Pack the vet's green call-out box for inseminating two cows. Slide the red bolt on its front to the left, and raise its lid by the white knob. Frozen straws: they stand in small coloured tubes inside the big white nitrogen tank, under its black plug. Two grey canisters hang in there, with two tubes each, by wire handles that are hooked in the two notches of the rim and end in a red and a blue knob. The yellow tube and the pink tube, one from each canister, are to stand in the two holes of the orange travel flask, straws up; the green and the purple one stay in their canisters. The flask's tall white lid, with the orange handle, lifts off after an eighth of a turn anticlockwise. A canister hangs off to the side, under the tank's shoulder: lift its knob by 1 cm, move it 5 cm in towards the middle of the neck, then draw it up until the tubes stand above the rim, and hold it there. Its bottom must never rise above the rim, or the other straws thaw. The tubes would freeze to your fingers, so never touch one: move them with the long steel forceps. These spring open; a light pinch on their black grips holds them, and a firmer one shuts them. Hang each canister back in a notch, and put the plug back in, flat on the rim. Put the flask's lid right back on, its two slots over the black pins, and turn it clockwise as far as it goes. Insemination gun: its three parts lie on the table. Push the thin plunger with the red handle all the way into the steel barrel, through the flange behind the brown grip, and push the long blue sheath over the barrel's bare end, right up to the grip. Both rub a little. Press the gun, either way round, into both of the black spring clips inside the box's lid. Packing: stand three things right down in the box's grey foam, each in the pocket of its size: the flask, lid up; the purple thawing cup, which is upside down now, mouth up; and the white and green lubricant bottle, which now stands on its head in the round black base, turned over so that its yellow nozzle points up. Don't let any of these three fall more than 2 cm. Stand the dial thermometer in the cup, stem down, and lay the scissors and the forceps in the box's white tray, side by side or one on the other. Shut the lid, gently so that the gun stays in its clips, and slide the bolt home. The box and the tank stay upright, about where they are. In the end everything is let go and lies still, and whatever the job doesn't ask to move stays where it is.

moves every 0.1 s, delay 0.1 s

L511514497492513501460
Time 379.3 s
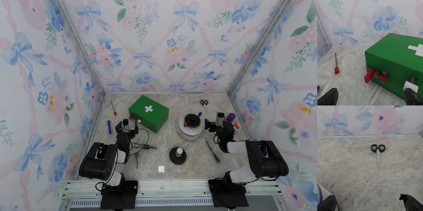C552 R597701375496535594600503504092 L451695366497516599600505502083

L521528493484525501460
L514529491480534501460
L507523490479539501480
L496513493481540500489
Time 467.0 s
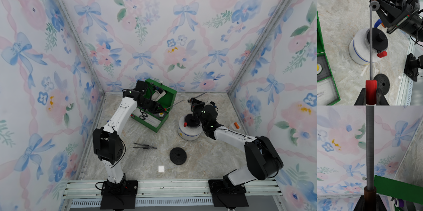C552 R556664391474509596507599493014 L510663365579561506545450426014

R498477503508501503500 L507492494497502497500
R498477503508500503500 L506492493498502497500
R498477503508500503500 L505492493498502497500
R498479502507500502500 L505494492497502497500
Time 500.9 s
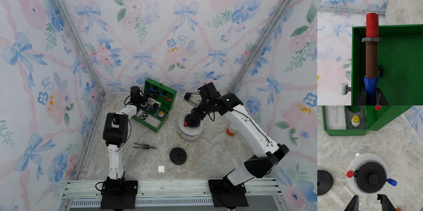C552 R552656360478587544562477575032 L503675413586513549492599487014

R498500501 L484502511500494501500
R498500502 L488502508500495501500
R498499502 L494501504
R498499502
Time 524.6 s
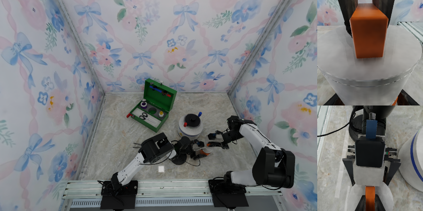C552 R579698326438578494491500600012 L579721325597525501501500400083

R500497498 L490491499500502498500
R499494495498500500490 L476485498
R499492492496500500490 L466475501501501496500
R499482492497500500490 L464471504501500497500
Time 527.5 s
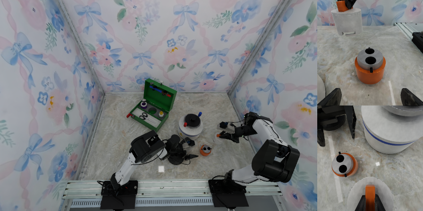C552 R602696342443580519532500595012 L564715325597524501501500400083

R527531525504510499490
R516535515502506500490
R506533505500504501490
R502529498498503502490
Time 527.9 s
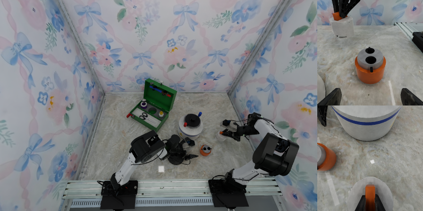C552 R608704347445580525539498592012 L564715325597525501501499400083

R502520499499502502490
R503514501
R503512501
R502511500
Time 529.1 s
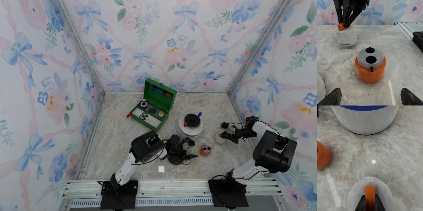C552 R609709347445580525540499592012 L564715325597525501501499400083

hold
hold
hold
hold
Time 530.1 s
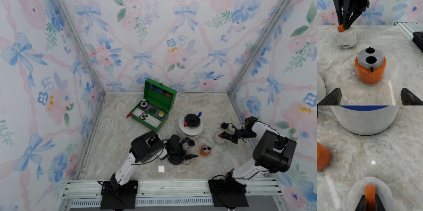C552 R608711347444579526540499591012 L564715325597525501501499400083

R500509501
R501505501
R501502501
R501500501500500500520
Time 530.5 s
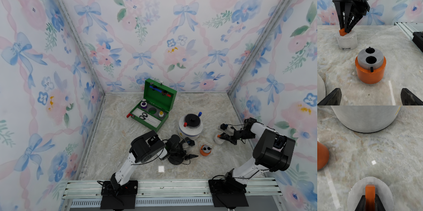C552 R608713347444579525540499591012 L564715325597525501501499400083

R501500501500500500520
R501500501500500500517
hold
hold
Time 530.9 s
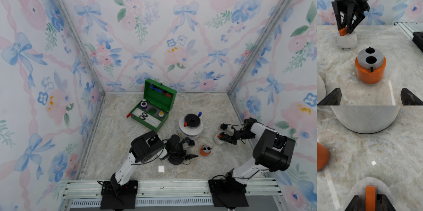C552 R608713347444579525540500591031 L564715325597525501501500400083

hold
R500499497498499500500
R498497493497499501500
R500485490496500502500
R502473488495501503500
R497457499498503503500
R489446509501505504500
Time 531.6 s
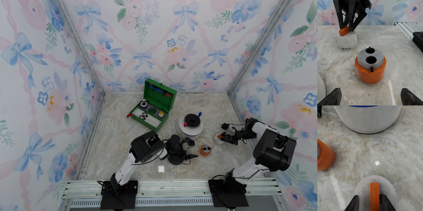C552 R609709345442578523542505590031 L564715325597525501501500400083

R466439517503504505500
R448437521503503507500
R434438522502501509523
R433439523502502510523
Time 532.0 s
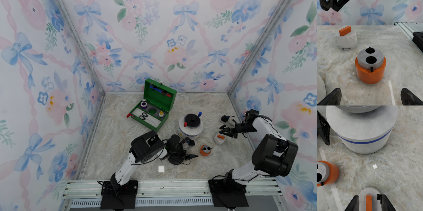C552 R597692352439575526542502591041 L564715325597525501501500400083

R437440524503502509513
R440441525505502508500
R449452527508502506500
R456463527510502505500
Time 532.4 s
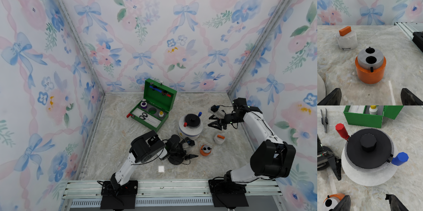C552 R577678359433570526539504592054 L564715325597525501501500400083

R466483519508501503500
R472497514505500502500
R482501509504500500500
R489505505
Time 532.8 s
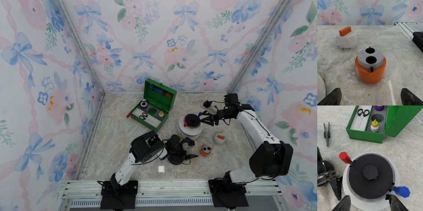C552 R567675362430567527538502593054 L564715325597525501501500400083

R495504504
R498502504
R498500504
R498500503
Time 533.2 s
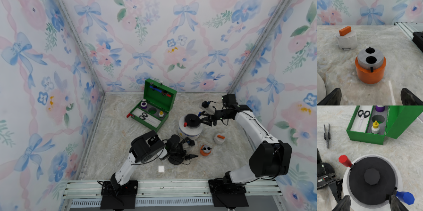C552 R566676362430566527538503592054 L564715325597525501501500400083

R499500503
R499500503
R499500502
hold
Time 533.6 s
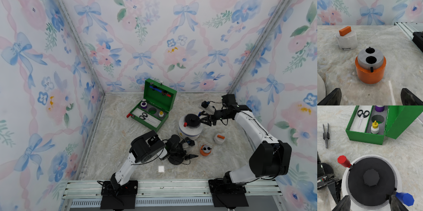C552 R566677363431567528538502592054 L564715325597525501501500400083

hold
R501497500
R501496500
R500496499
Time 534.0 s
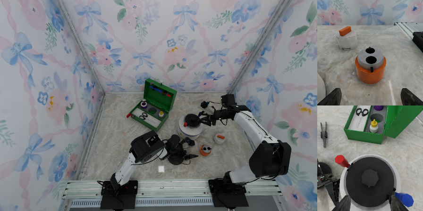C552 R566677363432567528539501592054 L564715325597525501501500400083

R500496499
R500497499
hold
hold
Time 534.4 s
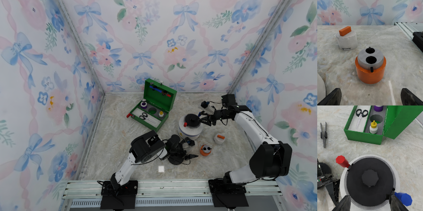C552 R566676363432567529539500592054 L564715325597525501501500400083

hold
R497502506501501501500
R494504512503502501500
R486513514503502501500
R480522514
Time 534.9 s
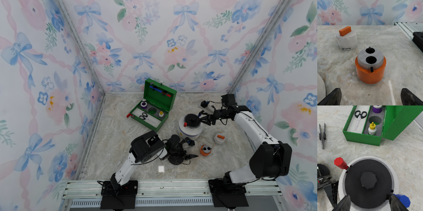C552 R564677365431566531540498592054 L564715325597525501501500400083

R479527511499500500500
R482529510497500500500
R489525509497500500500
R493521506497501499500
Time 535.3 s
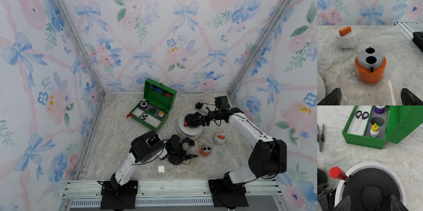C552 R558683365431566529538499593054 L564715325597525501501500400083

R497514505
R498511504
R499511503
R500511503
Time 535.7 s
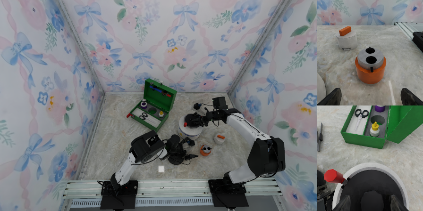C552 R557684366431566530539499592054 L564715325597525501501500400083

R499511502
R499511502
R499510502
R500507501
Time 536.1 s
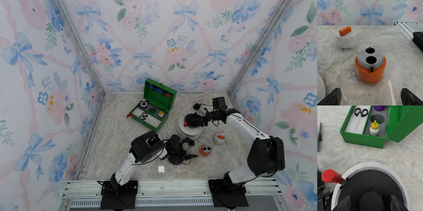C552 R557686366432567529539500592054 L564715325597525501501500400083

R500503501
hold
hold
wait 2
R500500500499500500469
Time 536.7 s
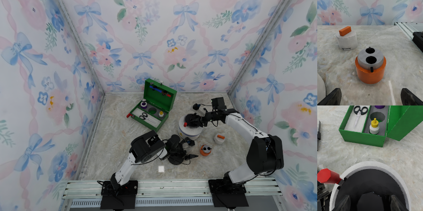C552 R557687367432567529539500592054 L564715325597525501501500400083

R500500499499500500469
R500500499499500500483
R500500499499500500492
R500499497498500500492
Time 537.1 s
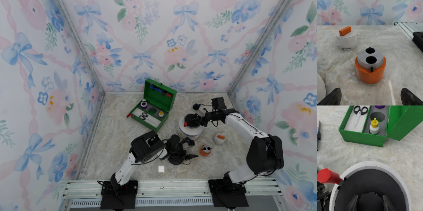C552 R557687367432567529539500592032 L564715325597525501501500400083

R500498495497500500492
R501491493496500500490
R501484491495500499490
R501471490495500500490
R500459493497500500490
R504449500498501501490
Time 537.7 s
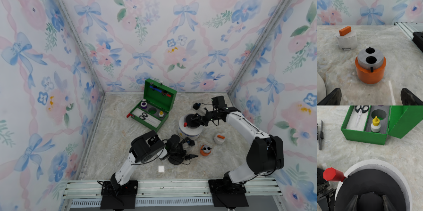C552 R558682366433570526540504592032 L564715325597525501501500400083

R509444506500503502490
R524447529503509502490
R538455548505515502490
R551476562506519502490
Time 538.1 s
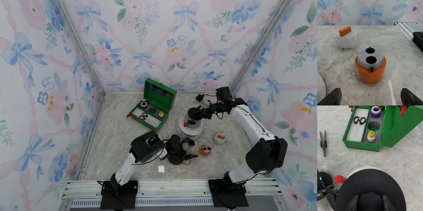C552 R562667373435568532545502589032 L564715325597525501501500400083

R556492566508519501490
R553514561508517501490
R550525560509515501490
R545535553509512500490
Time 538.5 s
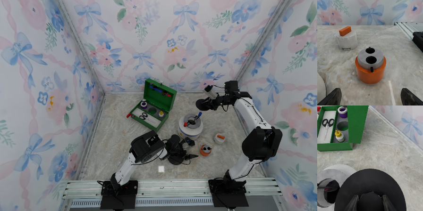C552 R579674391442569544562502579032 L564715325597525501501500400083

R542545547508510500490
R537548538507507500490
R534545534507506500490
R526534528508504500490
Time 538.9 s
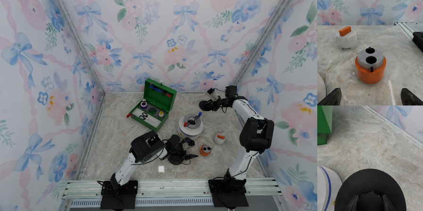C552 R590694401446570548569504572032 L564715325597525501501500400083

R520525525510503499490
R512521517509501500490
R508521511507501500490
R506515507505501500490
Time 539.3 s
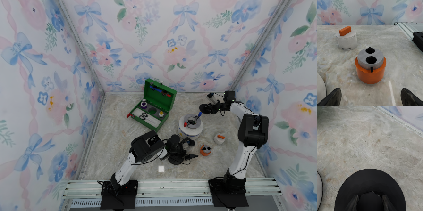C552 R593707404448569549571503571032 L564715325597525501501500400083

R506508506504501501490
R507498508505501500490
R506492509506500500490
R506491508506500500490
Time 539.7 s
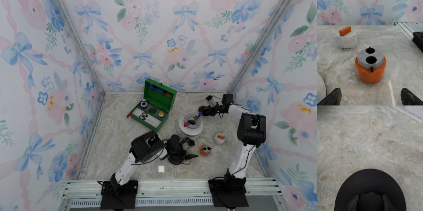C552 R593711404448570549571504571032 L564715325597525501501500400083

R506492507505500500490
R506492507505500500490
R506492507505500500490
R505492506505500500490
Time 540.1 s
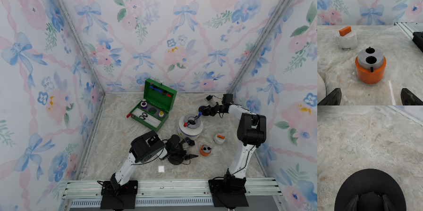C552 R594710405448569550571502570032 L564715325597525501501500400083

R503493505504500501490
R500494503
R498496501
R498497500
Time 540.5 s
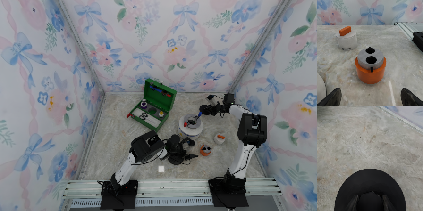C552 R595709406449568552572500570032 L564715325597525501501500400083

R498497499
R498498499
R499498499
hold
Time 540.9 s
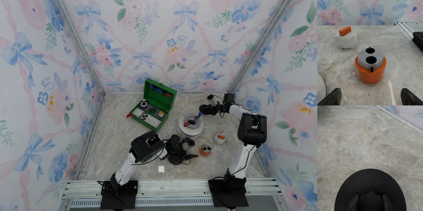C552 R594709406447567552571501570032 L564715325597525501501500400083

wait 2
R500500501 L498498500499499502500
R500502502501500500490 L496496501497498503500
R500506502 L482487505495492506500
R500511501 L469475509494485507500
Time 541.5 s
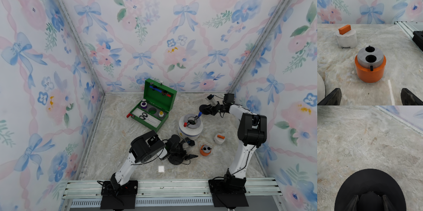C552 R594709406447566553571500570032 L562714325596528503504497400083

R500514499 L446472509491478510500
R500515498498500500490 L431475508489473512500
R500512499 L429482506489474511500
R500510500 L435485505491477509500
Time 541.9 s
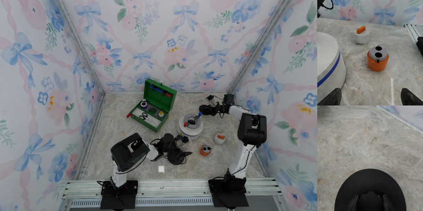C552 R594710406447566553571500570032 L543701327591534523526493404083

R500509500498500500520 L455490504493483506500
R500508500498500500520 L470495502495489504500
R500508496497500500514 L484505500495493504500
R501508492495500500500 L489511499495496504500
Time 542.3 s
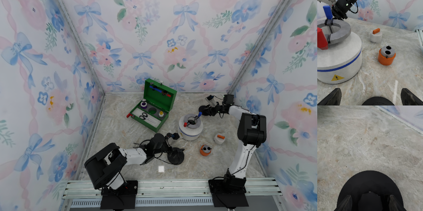C552 R594711406447566553571500571050 L535695328589534531536492407083

R504497484494499500500 L492511499496497503500
R507487476492499499500 L494508498497498502500
R504475458489497496500 L495507499498498502500
R499461444488496493500 L495506499498498502500
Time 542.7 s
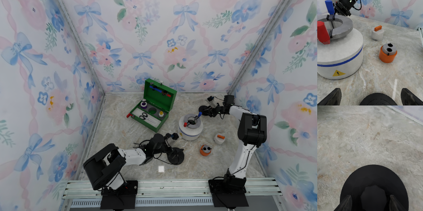C552 R595712401446569548570506571050 L534697328588536532537491408083

R486452429487491488500 L496505499
R476457416483487484500 L497502499
R470469410479484481500
R464479405476481479500
